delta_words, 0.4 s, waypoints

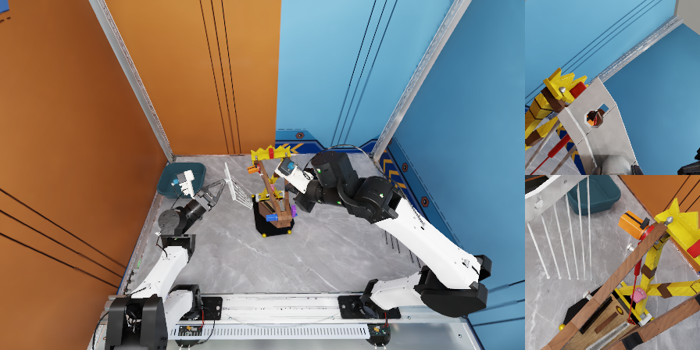R 70 505 376, -58 59 56, 52 -25 81, 0. L -139 546 427, 69 -30 66, 23 -77 -59, 17. Camera 876, -1 76 64, 100 1 0

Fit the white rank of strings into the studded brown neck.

R right 0 tipaway 0 L right 4 up 14 near 17 tipaway 6 cw 1 close 17
